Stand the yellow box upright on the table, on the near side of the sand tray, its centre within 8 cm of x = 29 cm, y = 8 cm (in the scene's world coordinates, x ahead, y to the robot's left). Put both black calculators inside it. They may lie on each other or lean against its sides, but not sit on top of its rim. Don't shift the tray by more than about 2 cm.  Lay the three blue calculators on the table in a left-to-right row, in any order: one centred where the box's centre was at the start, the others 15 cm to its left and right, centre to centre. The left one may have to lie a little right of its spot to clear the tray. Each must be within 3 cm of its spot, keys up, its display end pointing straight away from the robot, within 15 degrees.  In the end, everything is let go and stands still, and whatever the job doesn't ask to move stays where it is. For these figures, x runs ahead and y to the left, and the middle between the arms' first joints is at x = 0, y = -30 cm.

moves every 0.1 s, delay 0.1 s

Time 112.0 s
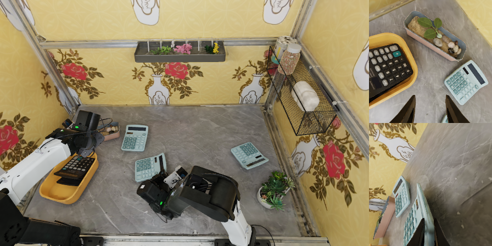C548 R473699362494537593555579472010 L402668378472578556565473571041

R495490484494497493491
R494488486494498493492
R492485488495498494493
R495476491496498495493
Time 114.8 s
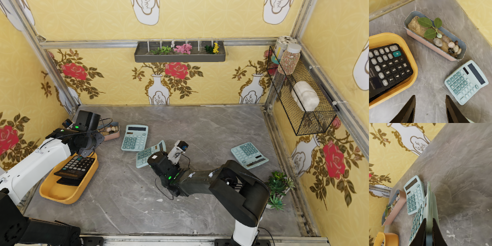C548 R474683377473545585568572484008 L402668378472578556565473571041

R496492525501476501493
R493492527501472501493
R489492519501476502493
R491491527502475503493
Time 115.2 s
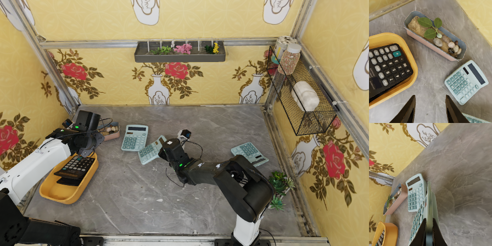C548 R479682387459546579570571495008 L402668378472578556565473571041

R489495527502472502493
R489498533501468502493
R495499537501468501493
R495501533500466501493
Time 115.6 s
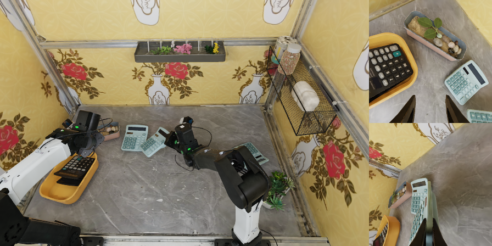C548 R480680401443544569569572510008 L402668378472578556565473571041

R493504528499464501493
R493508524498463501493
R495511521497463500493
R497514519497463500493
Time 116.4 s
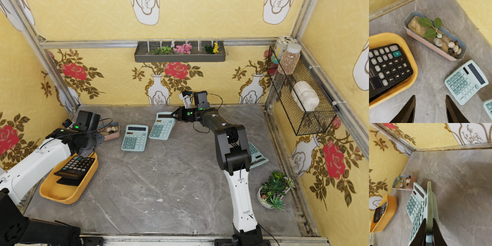C548 R482680430416544531554567550008 L402668378472578556565473571041

R500539480489481502493
R499537470487488503493
R497529477490491504493
R497525482492493504493
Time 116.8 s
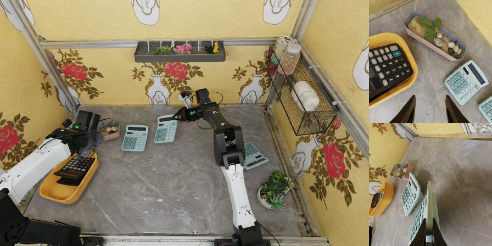C548 R484688429414547521550568553008 L402668378472578556565473571041

R497523486494494505493
R499526488493495505493
R501528491493495505493
R502529494494495505514
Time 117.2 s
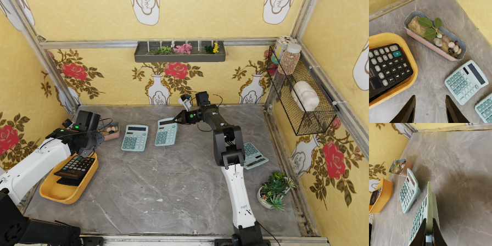C548 R483691428413546519549569553008 L402668378472578556565473571041

R502532496495496504507
R503535498495497502507
R503532499496497503500
R501527500497497503505
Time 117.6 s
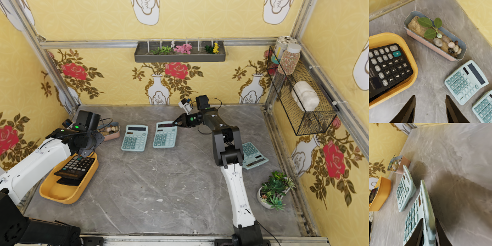C548 R484699429413547517548571552016 L402668378472578556565473571041

R500524500497497503505
R500518499497497504507
R500514497497497504505
R500511495497497504509
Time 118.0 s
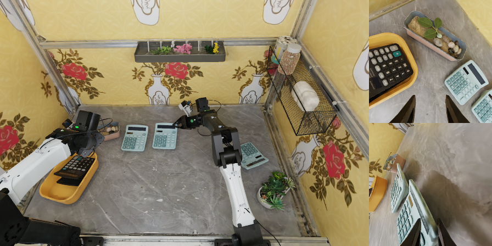C548 R484703430413547517548570553024 L402668378472578556565473571041

R499510494496497503507
R500510493496497503514
R500511493495497503511
R506511491495497503506
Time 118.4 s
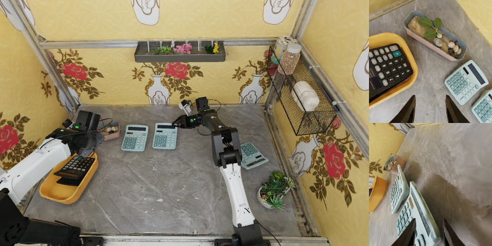C548 R484702431413546518548569554041 L402668378472578556565473571041

R511508490495497503500
R519505489494498502500
R524502488494498502500
R519501487494498502500
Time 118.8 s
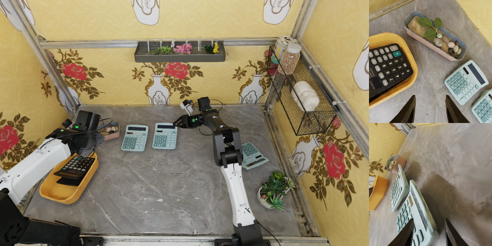C548 R488702431413546517547570554041 L402668378472578556565473571041

R518485487495498502500
R516468486496497502500
R511467487497497503500
R506468491499497503500
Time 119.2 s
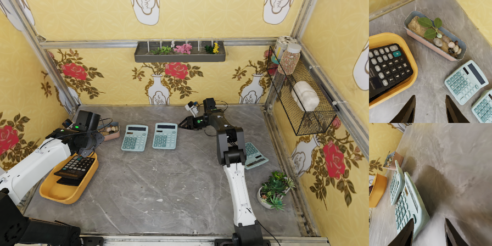C548 R493702429413547515548572551041 L402668378472578556565473571041

R502474493500498504500
R500481493499498503500
R500484493499498503500
R500484493499498503500
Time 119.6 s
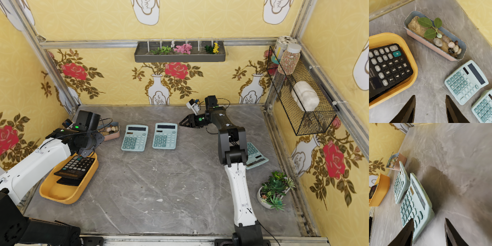C548 R494699429413547515547572551041 L402668378472578556565473571041

R500485494499498503500
R500489496
R501496497
R501502499
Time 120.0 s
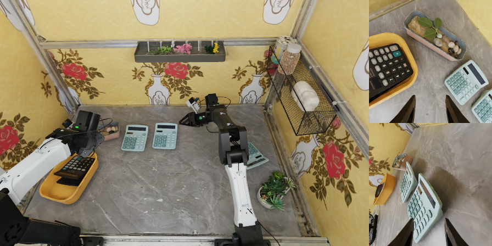C548 R494695427411544513544573552041 L402668378472578556565473571041

R501503500
R501503501
R500503501
R500503501
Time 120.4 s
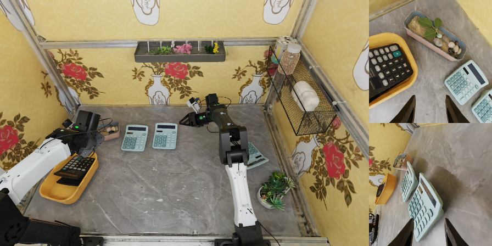C548 R494695427411544513544574552041 L402668378472578556565473571041

R500502501
R500502501
R500503501
R500502501
R500502501
R500502501
R500502501
R500503500
R500503500
R500504500
R500504500
R505495496498508499500
R511486491497516499500
R518478486496522499500
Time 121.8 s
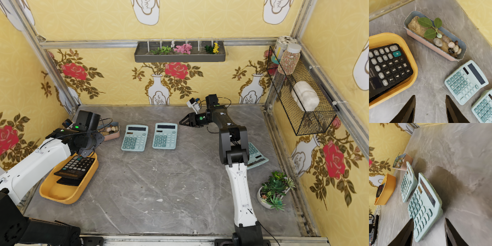C548 R495698423412546514547576545041 L402668378472578556565473571041

R522461494502526499500
R525458501505528499500
R528467499504529498500
R530478495501530498500
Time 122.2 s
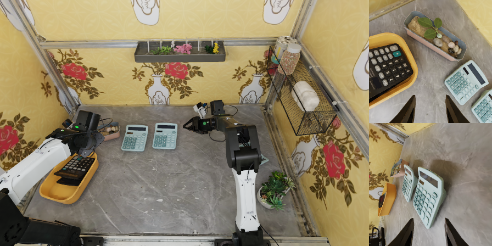C548 R501690416418548532557576530041 L402668378472578556565473571041

R531485492499530498500
R532486490499531498500
R533484490500531498500
R535485489501531498500
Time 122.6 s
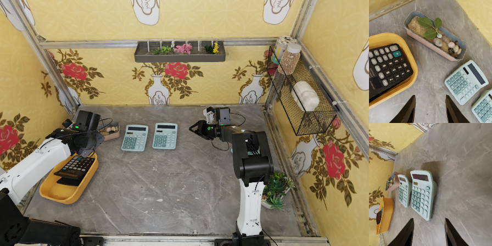C548 R509689409431553549565576510041 L402668378472578556565473571041

R536486488501531499500
R538489487500531499500
R538490486499532499500
R539491485499532498500
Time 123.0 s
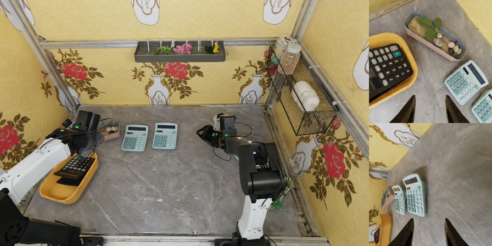C548 R519688401447556563566574489041 L402668378472578556565473571041

R540493483499532498500
R540495481499531498500
R540498480498531498500
R541499479498532498500
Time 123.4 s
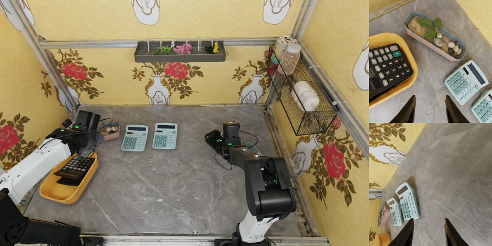C548 R528687394466560573562572470041 L402668378472578556565473571041

R541500478497532498500
R542503475496532498500
R542506473495532498500
R543509471495532498500
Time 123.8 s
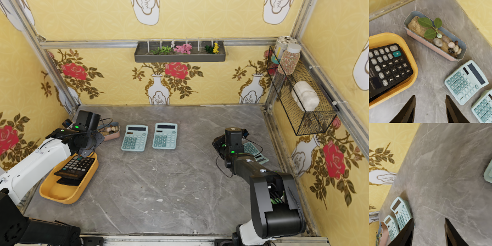C548 R538686387487562577552570452041 L402668378472578556565473571041

R543510469495532497500
R543511469494532497500
R543510468494532497500
R543511468494533497500
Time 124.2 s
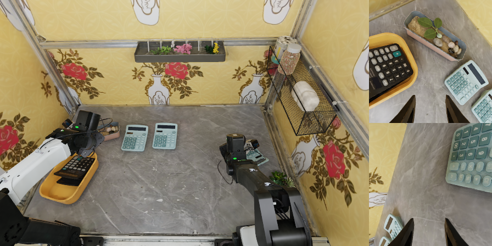C548 R548688379508566574538567436041 L402668378472578556565473571041

R542513466494532497500
R533511473496525497500
R532510475496523497500
R530509477497522496500
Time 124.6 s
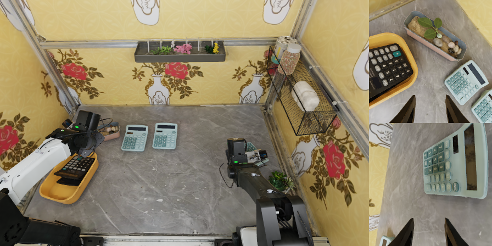C548 R556691373524570567523563426041 L402668378472578556565473571041

R529508478497521496500
R524507480497517496500
R522506482498516496500
R521506483498515496500
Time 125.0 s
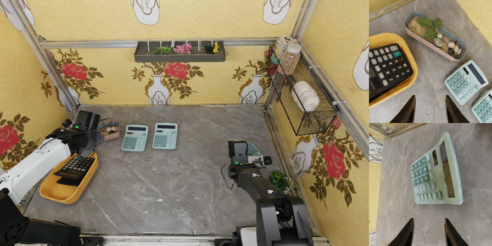C548 R561692369533572561513561422041 L402668378472578556565473571041

R519506484498514496500
R519507485498514496500
R518508485497513496500
R518509485497513496500
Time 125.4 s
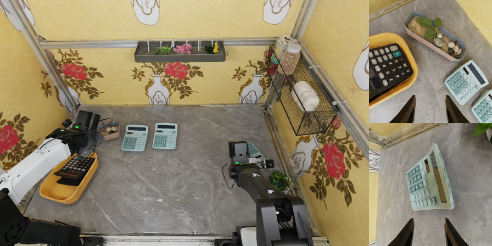C548 R563693368538572558506561421041 L402668378472578556565473571041

R517508485497512496500
R515506487498510496500
R512505489498508496500
R511505490498506496500
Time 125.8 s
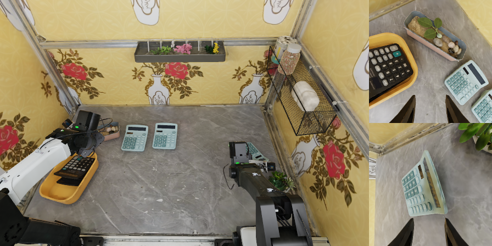C548 R565694366541572555501560420041 L402668378472578556565473571041

R510505490498505496500
R509504491498505496500
R509504491498505496500
R508504492498504497500
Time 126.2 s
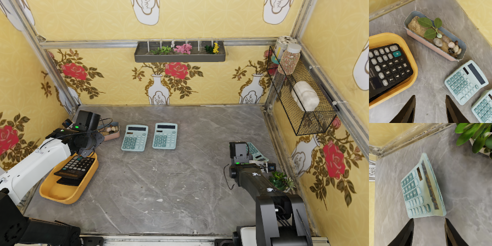C548 R566694365544572554500560420041 L402668378472578556565473571041

R505503494498503498500
R503502496
R501500498
hold
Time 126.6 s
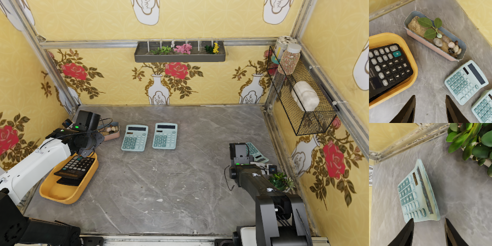C548 R568695364546572551499558419041 L402668378472578556565473571041

hold
hold
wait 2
R492499500
R484498499
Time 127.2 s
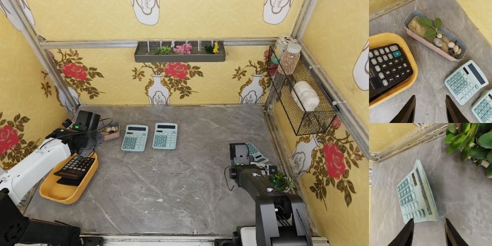C548 R568695363547573551498558418041 L402668378472578556565473571041

R489506502
R497514505
R507519509
R509520513
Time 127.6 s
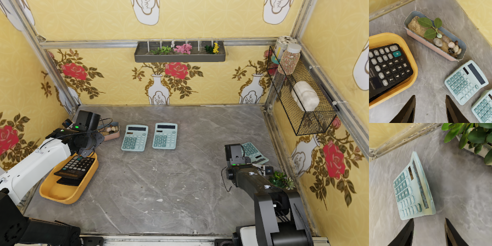C548 R565700363546574549499556417041 L402668378472578556565473571041

R510514517504500500500
R507510521505499500500
R504508517505498500500
R502508513504497501500
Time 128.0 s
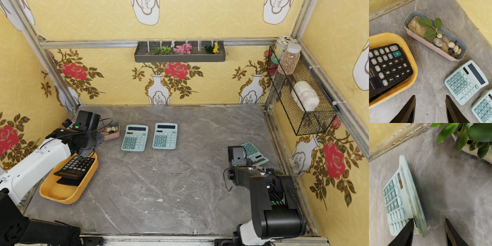C548 R569705366549573547497556417041 L402668378472578556565473571041

R500506507503497501500
R499504503503497501500
R497503502502497501474
R497502502501497501474
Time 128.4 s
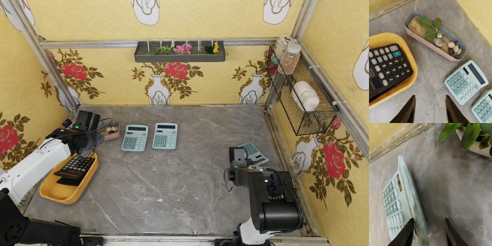C548 R570706367549571550497559419030 L402668378472578556565473571041

R495497504499497501471
R493496501496497502482
R490490501494497502484
R489486500492497501486
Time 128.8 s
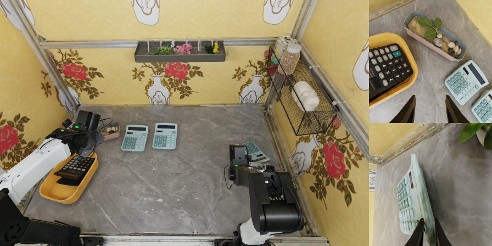C548 R570700372549566556497566425013 L402668378472578556565473571041

R487484501490497501488
R487485500488497501490
R489486502488497501492
R489483507489497501493
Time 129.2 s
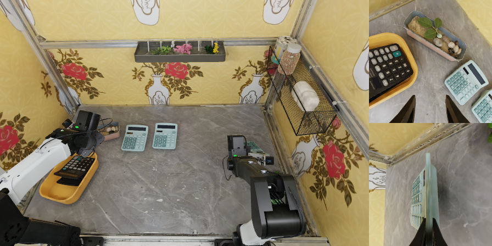C548 R568692376549568555497564423008 L402668378472578556565473571041

R491477505492498501493
R492469504495498501494
R494474502
R494480502
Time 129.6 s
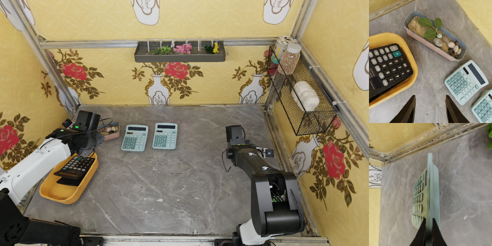C548 R567687377549573548498556417008 L402668378472578556565473571041

R495485503503498501494
R494486506504498501494
R494484508506498502494
R494484509506498502494
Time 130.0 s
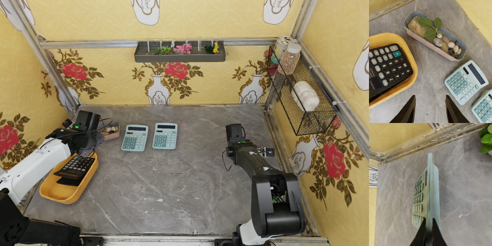C548 R567687375549574546498554416008 L402668378472578556565473571041

R495485509506499502494
R496489508505499501494
R498495505
R499498502
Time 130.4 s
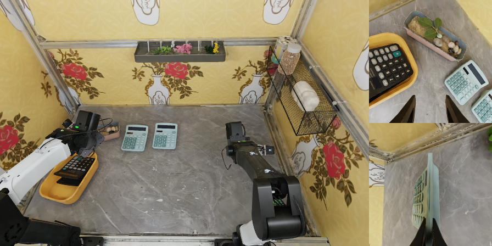C548 R566683377547573550499557418008 L402668378472578556565473571041

R500499502
R500499502
hold
hold
hold
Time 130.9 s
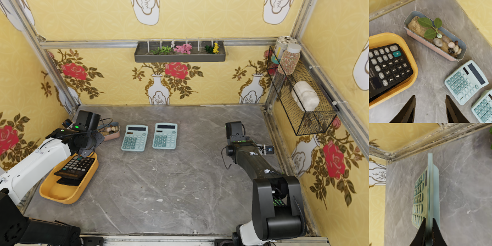C548 R565683378547572551499558419007 L402668378472578556565473571041

hold
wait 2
R493497507500492500494
R486493515501484501494
R480491522503477501494
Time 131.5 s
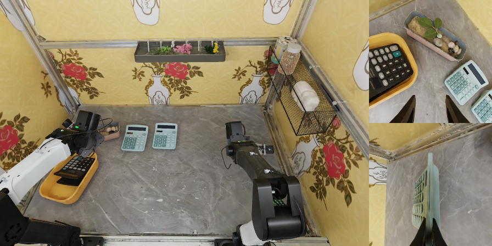C548 R564683379544572553502558419007 L402668378472578556565473571041

R476491526504474501494
R476492528505472501494
R476495527505471501494
R475498527505470501494
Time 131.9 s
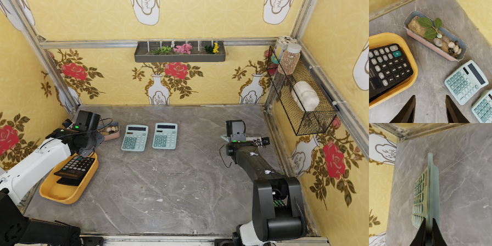C548 R557680386528570565521562424007 L402668378472578556565473571041

R477502527504470501494
R476506526503469501494
R475509526503469501494
R474506527505469501494
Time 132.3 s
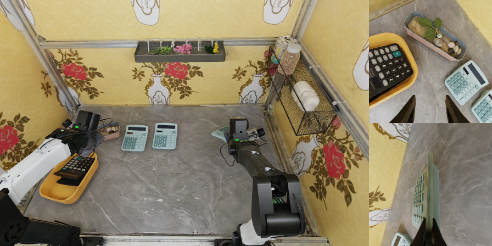C548 R551681392508569572539564434007 L402668378472578556565473571041

R474502529506468501494
R474499530508468502494
R475498529508468502494
R474501527508468502494
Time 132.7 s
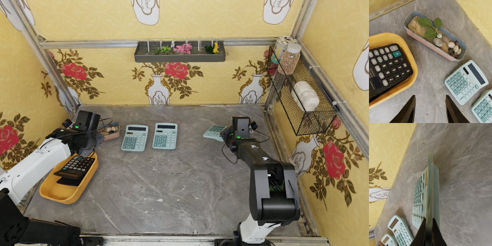C548 R545684399487567573554566448007 L402668378472578556565473571041

R474503525508468503494
R474505524508468503494
R475507522508468503494
R475510521508467503494
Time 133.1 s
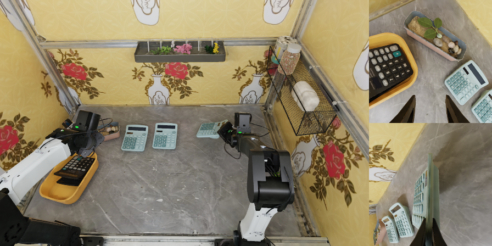C548 R539686406466564569564569467007 L402668378472578556565473571041

R476514519508467504494
R482518512506475504494
R487522503504483503494
R492520498503490503494
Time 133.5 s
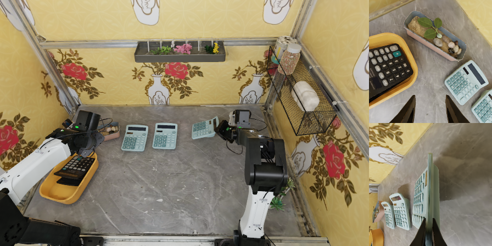C548 R535692411451561562569571485007 L402668378472578556565473571041

R494517499503493503494
R496518498502494503494
R496520496500495503494
R500525495500496503494
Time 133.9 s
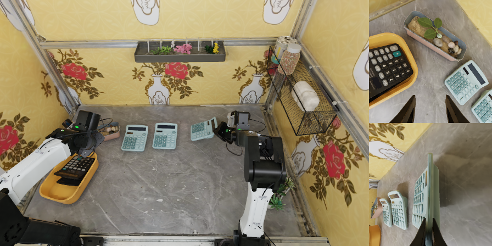C548 R534694412449559563570571489007 L402668378472578556565473571041

R504529494499496503494
R506534495499496503514
R508539494498497502507
R506537492496497502507
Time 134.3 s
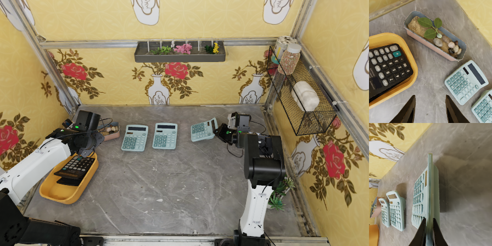C548 R536698413449557564569572491017 L402668378472578556565473571041

R503528491497497502500
R499517493498496502508
R498514494499496503508
R498515492498497503512
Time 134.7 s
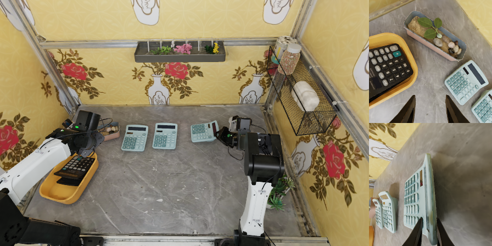C548 R537702413449558563569571491023 L402668378472578556565473571041

R499515492497497503508
R502513487496497503500
R506508484496497502500
R510500481497498501500
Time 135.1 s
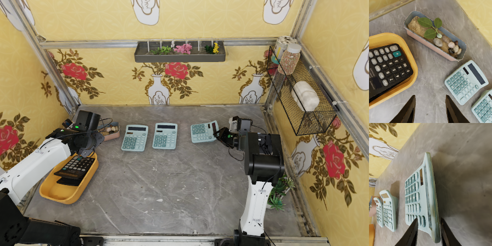C548 R538703411447557563568573492030 L402668378472578556565473571041

R512493479497498501500
R512479478
R511467479
R506473484
